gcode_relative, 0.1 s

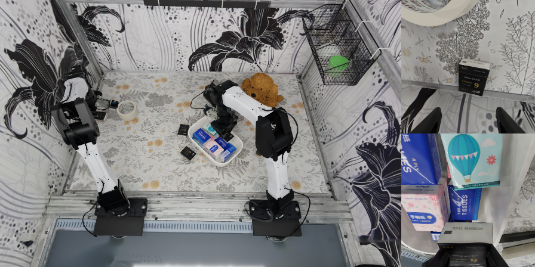R 297 -113 106, -14 -13 -98, 69 -73 0, 38. L 435 492 83, 19 16 -97, -98 5 -19, 63. Camera -191 -4 940, 50 0 -86, 1 -100 1

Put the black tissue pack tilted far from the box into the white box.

T1 G91 G1 X0.0 Y0.0 Z0.0 A0.0 B0.0 C0.0 S31.1
T2 G91 G1 X0.2 Y-0.1 Z-0.9 A-0.1 B0.1 C0.0 S63.5
